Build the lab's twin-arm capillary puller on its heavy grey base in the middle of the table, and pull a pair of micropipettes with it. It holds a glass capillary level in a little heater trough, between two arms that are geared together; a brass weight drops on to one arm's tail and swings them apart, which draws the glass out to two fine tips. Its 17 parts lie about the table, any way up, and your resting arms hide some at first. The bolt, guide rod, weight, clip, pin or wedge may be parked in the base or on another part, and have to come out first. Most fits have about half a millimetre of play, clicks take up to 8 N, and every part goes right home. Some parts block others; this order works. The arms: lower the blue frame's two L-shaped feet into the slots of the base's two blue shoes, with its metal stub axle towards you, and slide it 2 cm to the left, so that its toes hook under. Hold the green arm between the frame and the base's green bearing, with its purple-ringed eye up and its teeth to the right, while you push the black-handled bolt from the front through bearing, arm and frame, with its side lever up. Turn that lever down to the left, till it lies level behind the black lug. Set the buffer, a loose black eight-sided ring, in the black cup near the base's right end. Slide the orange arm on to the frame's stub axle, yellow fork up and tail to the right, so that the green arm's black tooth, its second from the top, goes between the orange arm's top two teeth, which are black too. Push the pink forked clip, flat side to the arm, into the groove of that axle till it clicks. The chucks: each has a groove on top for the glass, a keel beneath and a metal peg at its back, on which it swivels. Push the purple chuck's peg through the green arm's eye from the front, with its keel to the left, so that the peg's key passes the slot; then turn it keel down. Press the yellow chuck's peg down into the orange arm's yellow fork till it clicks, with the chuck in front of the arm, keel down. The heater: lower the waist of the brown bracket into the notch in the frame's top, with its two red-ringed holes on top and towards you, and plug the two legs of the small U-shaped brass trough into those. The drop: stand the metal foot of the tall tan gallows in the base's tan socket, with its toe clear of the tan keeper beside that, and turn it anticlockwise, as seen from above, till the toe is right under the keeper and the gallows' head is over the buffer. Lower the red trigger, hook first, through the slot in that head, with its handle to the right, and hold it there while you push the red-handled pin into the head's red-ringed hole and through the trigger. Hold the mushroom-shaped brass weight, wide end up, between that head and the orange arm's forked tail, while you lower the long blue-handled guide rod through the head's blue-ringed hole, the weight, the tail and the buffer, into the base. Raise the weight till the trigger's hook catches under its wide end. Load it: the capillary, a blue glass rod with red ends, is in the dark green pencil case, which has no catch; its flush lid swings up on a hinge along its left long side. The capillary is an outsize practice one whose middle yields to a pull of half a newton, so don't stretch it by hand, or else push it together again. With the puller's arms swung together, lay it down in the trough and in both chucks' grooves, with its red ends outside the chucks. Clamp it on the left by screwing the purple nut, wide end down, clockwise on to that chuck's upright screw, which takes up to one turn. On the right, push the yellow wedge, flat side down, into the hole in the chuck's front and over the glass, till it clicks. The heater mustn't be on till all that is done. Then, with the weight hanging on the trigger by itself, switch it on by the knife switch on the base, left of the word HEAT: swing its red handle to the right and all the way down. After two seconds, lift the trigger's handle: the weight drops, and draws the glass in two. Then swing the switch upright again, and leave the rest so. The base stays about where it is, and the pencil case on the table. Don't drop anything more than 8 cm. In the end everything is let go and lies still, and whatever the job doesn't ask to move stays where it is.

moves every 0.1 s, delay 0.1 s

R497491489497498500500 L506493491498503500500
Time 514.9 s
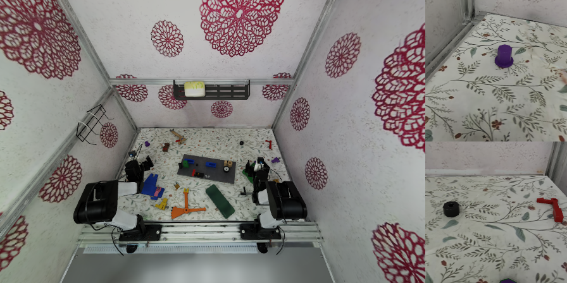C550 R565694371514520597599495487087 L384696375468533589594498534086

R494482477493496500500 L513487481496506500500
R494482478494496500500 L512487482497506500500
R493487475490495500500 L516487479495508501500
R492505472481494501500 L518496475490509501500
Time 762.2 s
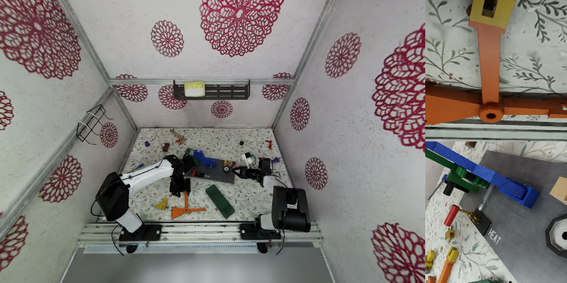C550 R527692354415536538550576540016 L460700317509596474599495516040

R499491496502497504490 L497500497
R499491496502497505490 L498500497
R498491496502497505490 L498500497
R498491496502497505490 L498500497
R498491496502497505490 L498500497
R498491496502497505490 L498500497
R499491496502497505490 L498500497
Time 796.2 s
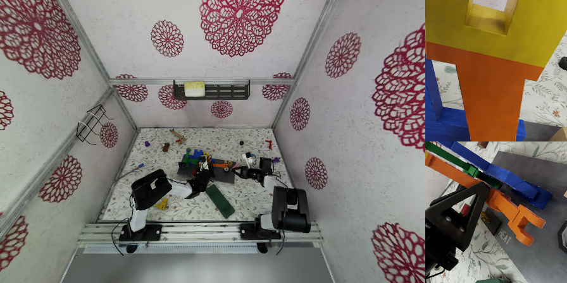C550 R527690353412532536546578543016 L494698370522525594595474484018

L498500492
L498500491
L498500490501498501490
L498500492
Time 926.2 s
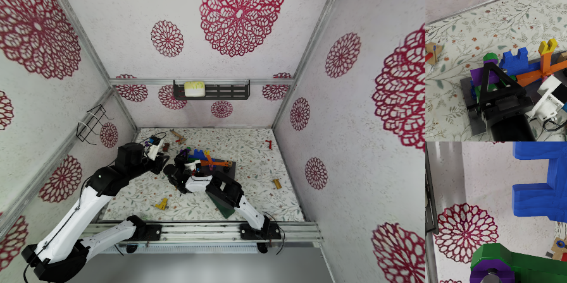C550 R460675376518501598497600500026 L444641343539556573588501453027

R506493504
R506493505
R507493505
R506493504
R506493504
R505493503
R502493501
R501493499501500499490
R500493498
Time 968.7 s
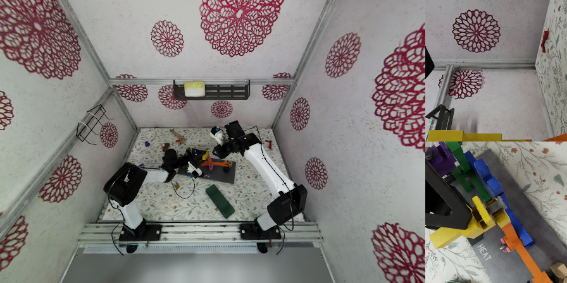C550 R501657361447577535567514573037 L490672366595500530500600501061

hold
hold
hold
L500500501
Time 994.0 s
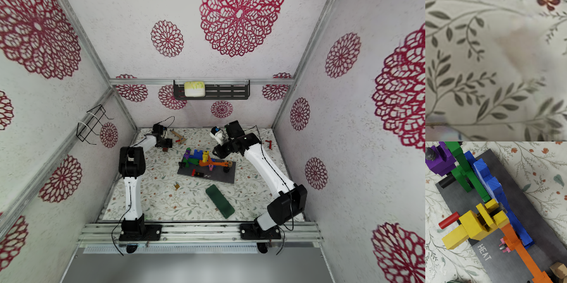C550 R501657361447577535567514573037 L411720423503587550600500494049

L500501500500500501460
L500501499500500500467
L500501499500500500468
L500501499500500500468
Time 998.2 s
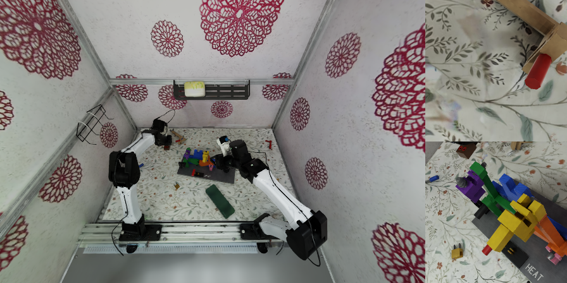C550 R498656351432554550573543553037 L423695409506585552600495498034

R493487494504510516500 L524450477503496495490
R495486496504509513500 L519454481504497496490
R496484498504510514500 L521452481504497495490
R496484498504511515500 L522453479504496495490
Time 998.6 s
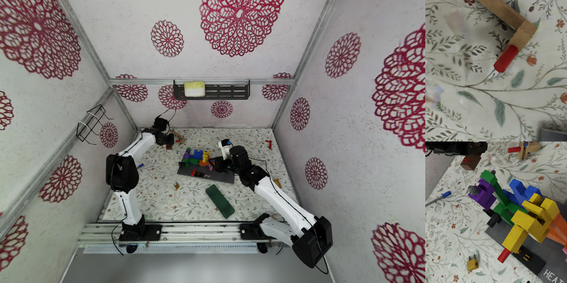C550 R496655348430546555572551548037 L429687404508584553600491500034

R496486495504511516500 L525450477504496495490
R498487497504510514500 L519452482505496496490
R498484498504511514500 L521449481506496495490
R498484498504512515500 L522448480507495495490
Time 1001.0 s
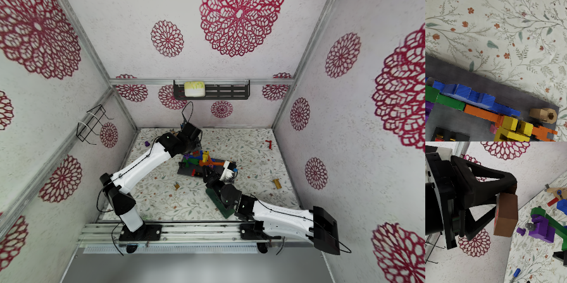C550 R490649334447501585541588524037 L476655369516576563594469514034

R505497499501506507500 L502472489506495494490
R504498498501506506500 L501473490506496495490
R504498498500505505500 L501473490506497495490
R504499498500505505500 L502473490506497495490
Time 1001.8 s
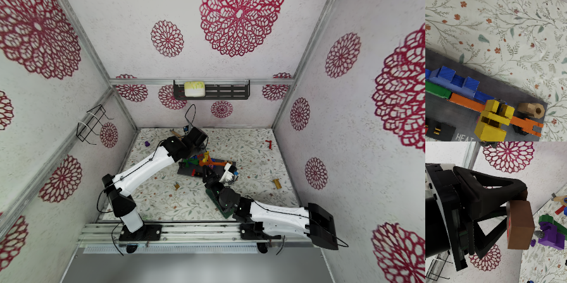C550 R491647334453496588534591523037 L481654364516575565593466516034

R503501499 L496475495505498496490
R503502499 L496475496505499496490
R503502499 L496475496505499496490
R502502499 L496475496505499496490
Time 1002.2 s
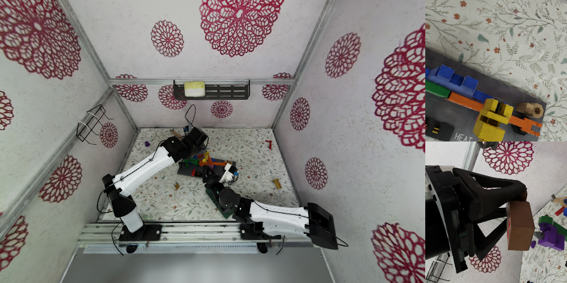C550 R491647334454496589534591522037 L481654365516575565592466517034

R502501499 L497475495505499496490
R502501499 L496475495505499496490
R502501499 L496475495505499497490
L496475496505499497490
L496475495505499497490
L496475496505499496490
L496475496505499496490
L496475496505499496490
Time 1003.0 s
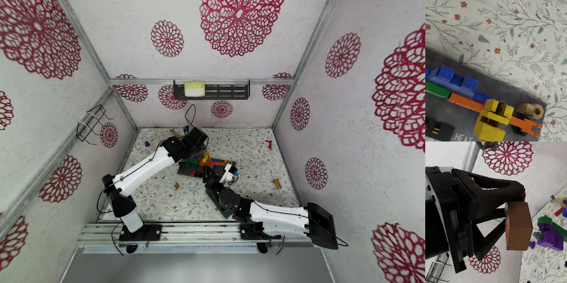C550 R491647334454496589535591522037 L481654365516574565592466517034

L497475495505499496490
L497475495505499496490
L496477496505499497490
L497480497504500497490
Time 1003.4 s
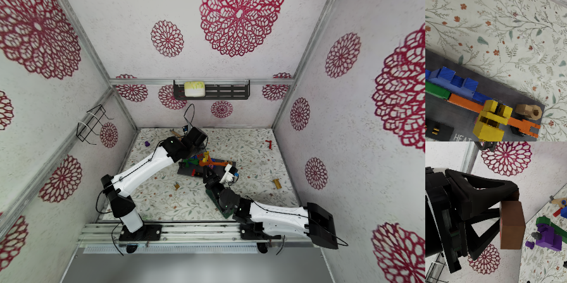C550 R491648333455496589535591522037 L481653365516574566592465518034

L497482497503500498490
L498482497503500498490
L498482497503500497490
L498484496503500498490
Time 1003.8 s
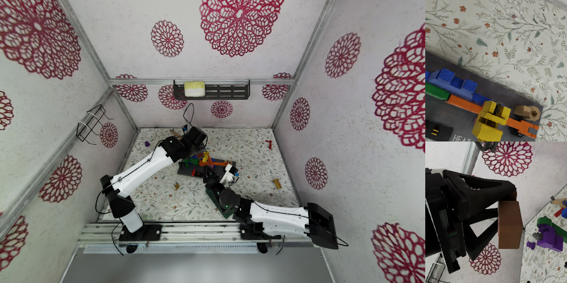C550 R492647333455495589534591522037 L481652365516573566592464517034

L497486496503500498490
L498486496503500498490
L497486497503500498490
L497486497503500498490
L497486497503500498490
L498486496502500498490
L498486496503500498490
L498487497
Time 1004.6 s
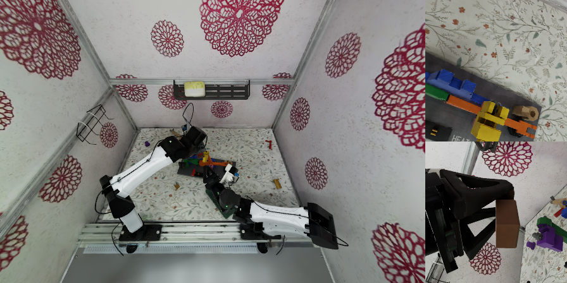C550 R492647333455495589534591522037 L481651364516573567591463517034

L498489497
L498490498
L499491498
L499491498
L499491498
L499491498
L499491498
L499491498
L499491498
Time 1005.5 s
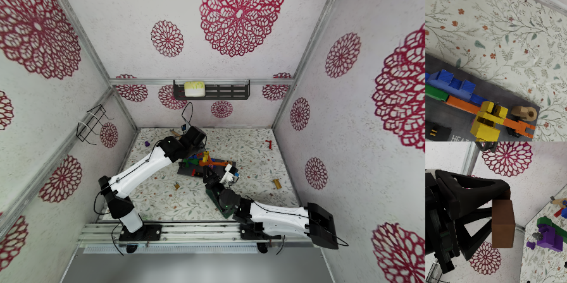C550 R492647333455495589534591522037 L480650364517572567591463517034

L499493499
L499495500
L499497500
L500497500
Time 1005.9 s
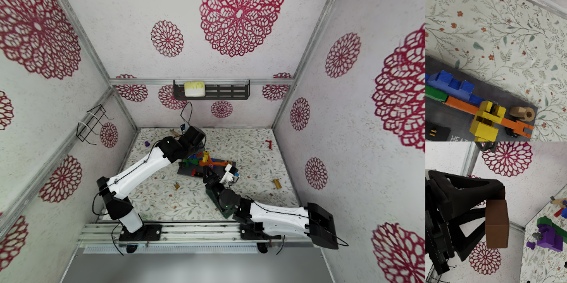C550 R492647333455495589534591522037 L480649364517571568591462517034

L500497500
L500498500
L500497500
L500498500
L500498500
L500497500
L500498500
L500497500
L500497500
L500498500
L500498500
L500498500
L500498500
L500498500
L500497500
R495500511 L500498500
R491500523501499500500 L500498500
R488499529
R486493528501498502500
R486484516502496505500
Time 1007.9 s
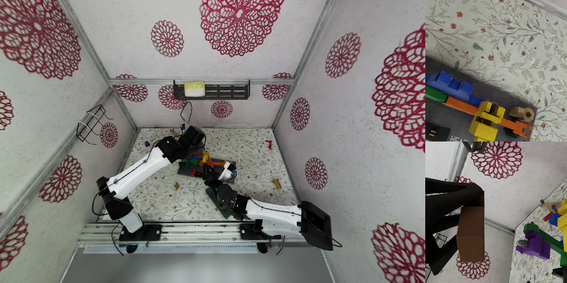C550 R490652341456499590539590520037 L480648364517571568591462517034

R487480514503496506500
R488483514503497505500
R489485515502498504500
R490485513502498504500
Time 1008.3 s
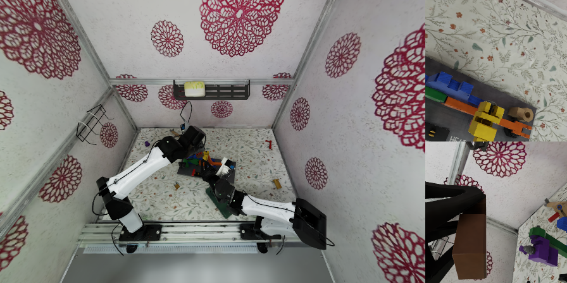C550 R487651345454498589537590521037 L480648364518571569591462516034

R491484511502499504500
R492485512502499504500
R493487510502499504500
R494487510502499504500
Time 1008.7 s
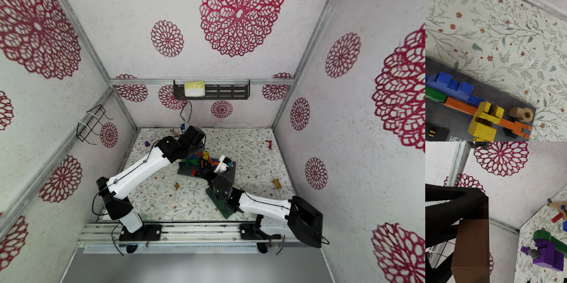C550 R485651347454498589537590521037 L480648364517571569591462516034

R494487510502499504500
R494486510502500504500
R495486509502500504500
R496486507502500504500
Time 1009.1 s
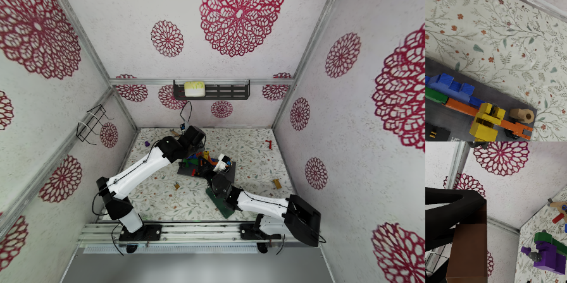C550 R484651348453498589537591521037 L480648364517570569591462517034

R497487506502500504500 L502501499
R497487506502500504500 L502501499
R497487506502500504500 L502501498
R498487506502500503500 L502502498
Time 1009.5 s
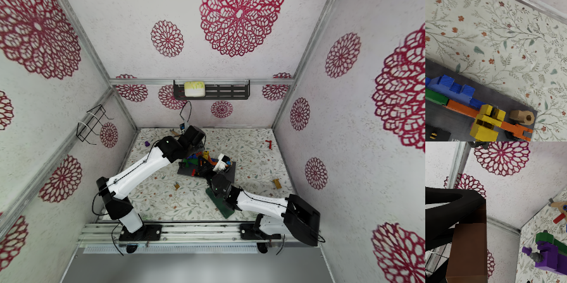C550 R484650348453498588536591521037 L480647364516570570591462517034

R498487506502500503500 L502502498
R498487506502500503500 L502502499
R498487506502500503500 L502502499
R498487506502500503500 L502502498
R498488506502500503500 L502503498
R498489505502500503500 L502504498
R499490504502500503500 L503506497497502500490
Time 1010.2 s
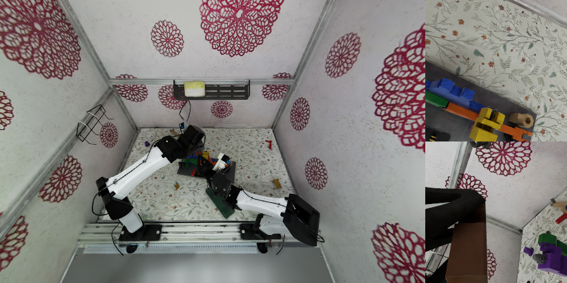C550 R484650349453498588536591522037 L479647365516569571591462517034

R500491503502501503500 L504506496497502500490
R500491503502501503500 L505507496496502500490
R500491503502501502500 L504507496496502500490
R500492503 L505508496496503500490
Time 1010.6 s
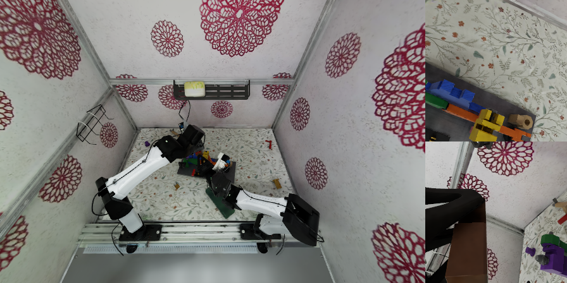C550 R484649349453497588535591522037 L479646365516569571590461517034

R500494503 L505510496496503501490
R500495503 L505510496496503501490
R500495503 L504510496496502501490
R501495502 L505511496496502500490
R501495502 L505511495496503500490
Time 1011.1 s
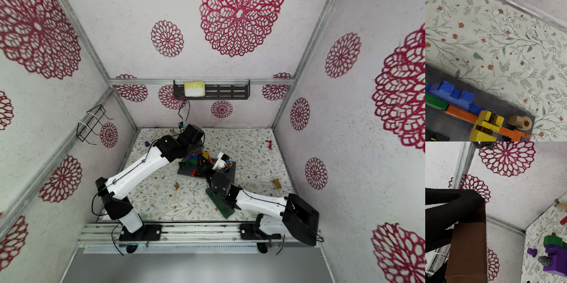C550 R483649349453496588535591522037 L479645365515568572590461518034

R501495502 L505511495496503501490
R501495502 L505511495496503501490
R501495502 L505511495496503501490
R501495502 L505511495496503500490
R501494502 L505511495496503500490
R501494502 L505511495496502501490
R501495501 L504511495496502501490
R501496501 L504512494495503501490
R501496501 L504512494495503501490
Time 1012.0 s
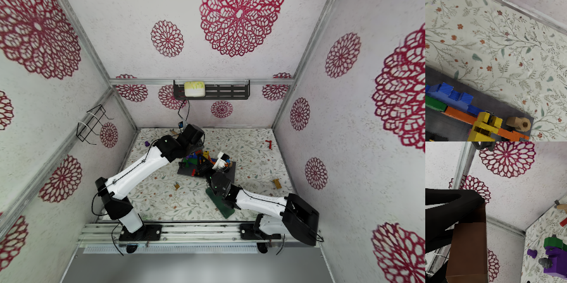C550 R483648350453496588535591523037 L479645365516568572590460518034

R501496501 L504512494495503501490
R501496501 L504512494495503501490
R501496501 L504512494495503501490
R501496501 L504512494495503501490
R500496501 L504512494495503501490
R501496501 L504512494496502501490
R500496500 L504511494496502502490
R500496500 L504511494496502502490
R500496500 L503510494496502502490
R500496500 L503510494496502502490
R500496500500500502463 L503510494496502502490
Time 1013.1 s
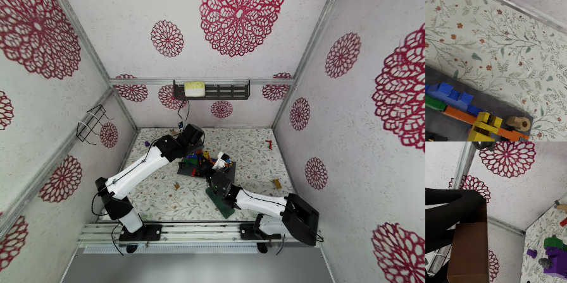C550 R483648350453496588535591523037 L479645366516568572590460518034

R500496500500500502463 L504510494496502502490
R502503501499501500485 L504510494496502502490
R504509502498503498500 L504509495497503502490
R504509502498503498500 L504509495497503502490
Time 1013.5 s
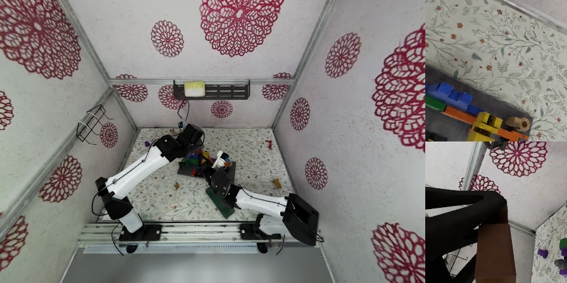C550 R482645349451492587531591526000 L479645366516568571590460518034

R504509502498502498500 L505509495497503502490
R504509502498503498500 L504509494497503502490
R504509502498503498500 L504509494497503502490
R504509502498502498500 L504509494497503502490
R504509502498502498500 L504509494497503502490
R504509502498503498500 L504509494496502502490
R504509502498502498500 L504509494496503502490
R504509502498502498500 L504509494497503502490
R504509502498503498500 L504508495497503501490
R504509502498503498536 L504509495497503501490
R504509502498503498536 L504509494497502502490
R504508502498502498523 L504509494497503502490
R503508500 L500503500
R500508498 L495497510503497501490
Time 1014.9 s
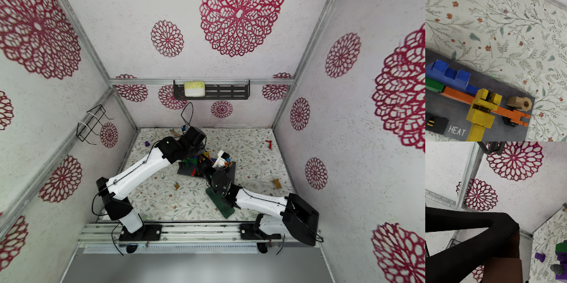C550 R483645350453493588532591524035 L482649361520573565591461515034

R499508497 L493496512504495501490
R499507497 L492495513505495501490
R499507497 L492495513505495501490
R499507497 L493495513505495501490
R499507497 L493495513505495501490
R499507497 L492495513505495501490
R499507497 L492495513505495501490
R499507497 L492495513505495501490
R499507497 L492495513505495501490
R499507497 L493495513505495501490
R500507497 L493495512505495501490
R500507498 L493495512505495501490
R501507499 L494495511505496501490
R501507499 L494495511505496501490
R501507498 L494495511505496501490
R500507498 L494495511505496501490
R501507498 L494495512505496501490
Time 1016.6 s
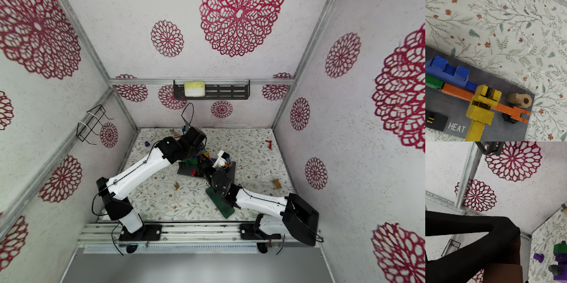C550 R484645351454493588533591524035 L482649361521574565591462515034

R501507499 L495495510504496501490
R501507499 L498495508503497500490
R501507499 L500496506503498500490
R500507498 L501496505
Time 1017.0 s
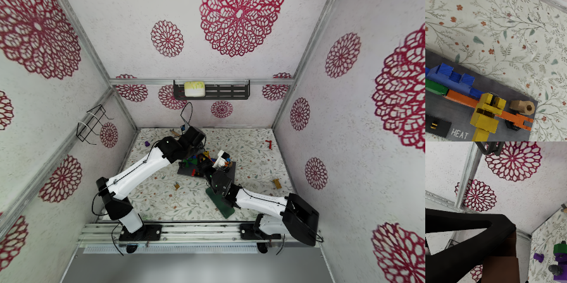C550 R484645351454493588533591524035 L480649362518573566591462516034

R500507498 L501496505
R501507498 L501497505
R501507499 L501497505
R501507499 L501497505
R501507499 L501497505
R504507490 L501497505
R508508481 L501497504
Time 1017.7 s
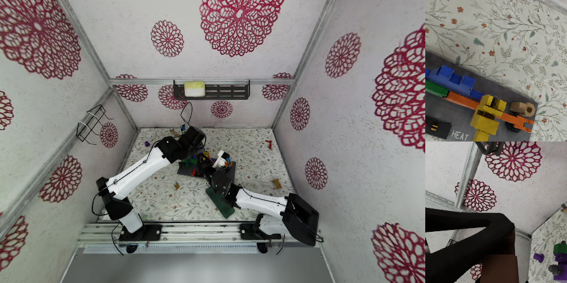C550 R484645351454493588533591524035 L480649362518572567591462516034

R512509474 L501498503
R514508473 L501498503
R511508483 L501499502
R510510486498501497500 L501499502
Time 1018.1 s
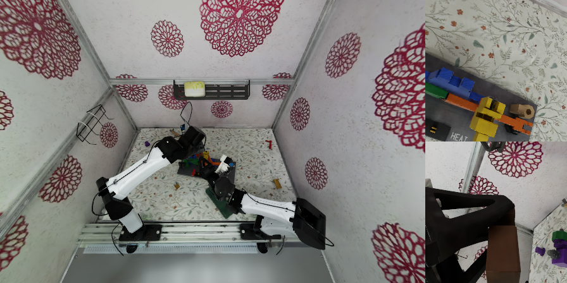C550 R487645343452492588531592525035 L480648363517571568591462516034

R509511487498501497500 L501499502
R509513485498501496500 L501499502
R508511488499501497500 L501499502
R507511491499501497500 L501499502
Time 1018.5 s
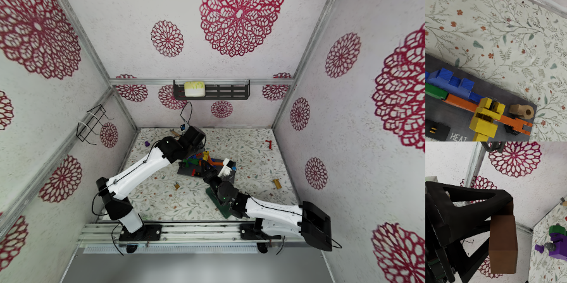C550 R489645339453493588531592524035 L480648363517571568591462516034

R506511492499501496500 L501499502
R505510491499500496500 L501499502
R505509490499500497500 L501499502
R505510491499500496500 L501499502
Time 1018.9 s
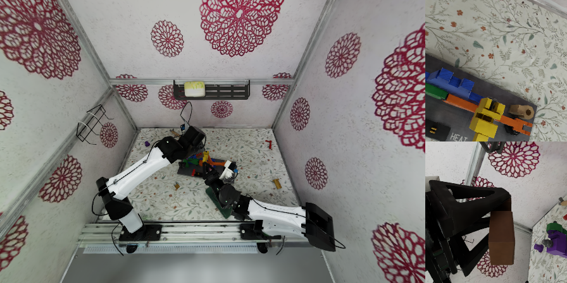C550 R491645337453492588531592524035 L480648363517571568591462516034

R504511493499500496500 L501499502
R502511496499500496500 L501499502
R501511498499500496500 L501499502
R500511498499500496500 L501498501
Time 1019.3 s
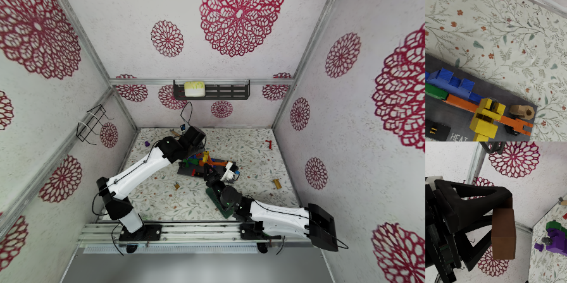C550 R492645335454492588530592524035 L480648363517571568591462517034

R500511498499500496500 L501497501
R500511498499500496500 L501497501
R500511498499499496500 L501497500
R499511498499499496500 L500497500
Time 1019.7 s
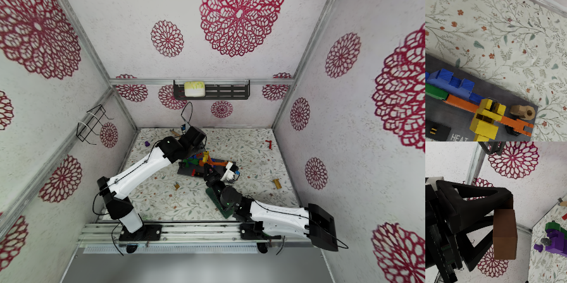C550 R492645335454493588531592524035 L480649363517571568591463517034

R499511498499499496500 L500496500
R499510498499499496500 L500496500
R499510498499499496500 L500497500
R499510498499499496500 L500497500
R499509498499499496500 L500496500
R499509498499499497500 L500497500
R499508498499499497500 L500497500
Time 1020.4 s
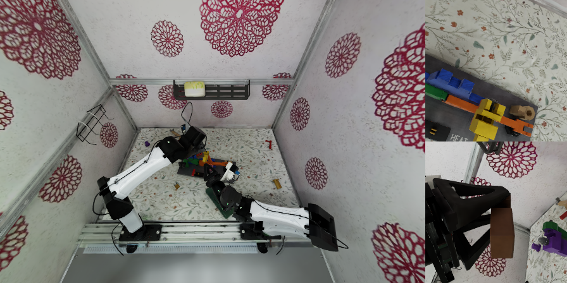C550 R492646335454494589532592523035 L480649363517571568591462517034

R499507498 L500497500
R500507498 L500497500
R500506498 L500497500
R500506498 L500497500
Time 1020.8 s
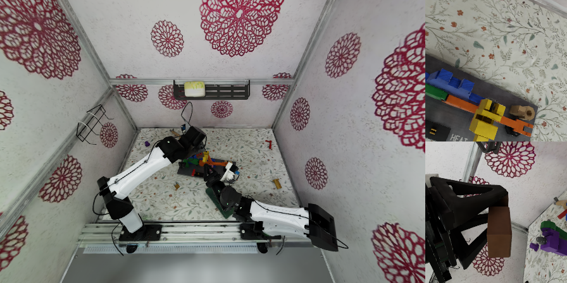C550 R492646335454494589533592523035 L480649363517571568591462517034

R499506498 L500497500
R499506498 L500497500
R499506498 L500497500
R499506498 L500497500
R499506498 L500497500
R499505498 L500498500
R500503499
hold
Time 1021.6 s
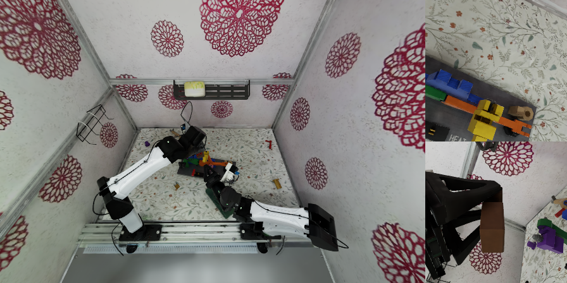C550 R492648335453495588534591523035 L481648363517571568591462517034

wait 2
R498501500500501500500 L500502499500502500490
R496502500 L500505497499503500490
R496502500 L501505497
R497501501 L500505496
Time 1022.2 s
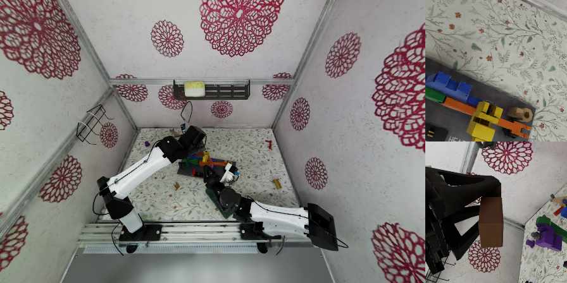C550 R491649334453496588535591522035 L481649364517571569591462516034

R499498501 L500502495
R500497501501502502500 L500502495
R500497501 L500503495
R500497501 L500503495
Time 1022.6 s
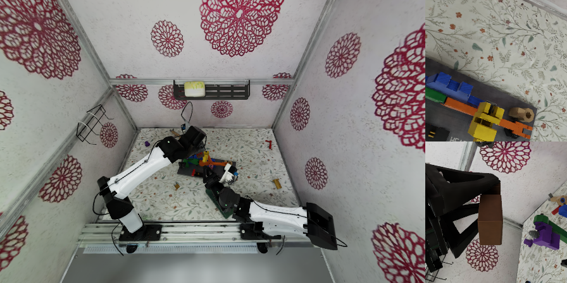C550 R491649334453496588535591522035 L481649364517571569591462516034

R500497501 L500502495
R499497501 L500503494
R499497501 L500503494
R499498501 L500503494
R499497501 L500502494
R500497501 L500502495
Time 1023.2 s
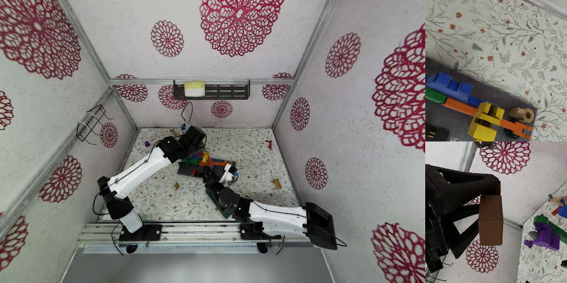C550 R491649334454496589535591522035 L481649364517571568591462516034

R500497501 L500501495
R500497501 L500500495
R499497501 L500500495
R499497501 L500499495
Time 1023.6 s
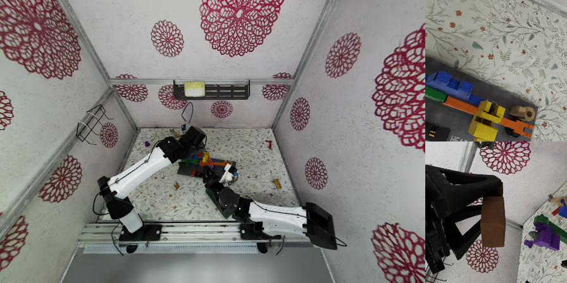C550 R491649334454496589535591522035 L481649364518571568591462516034

R499497501 L500500495
R500497501 L500499496
R500497501 L499499496
R500497501 L499498496
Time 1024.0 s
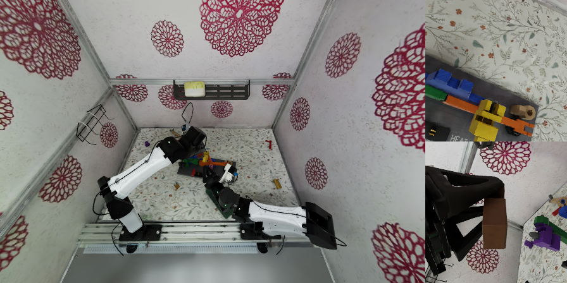C550 R491649334454496589535591522035 L481650364518572568591463516034

R500497501 L499498496
R500497501 L500497497
R500498501 L499497497
L500497497
L499497497
L499497497
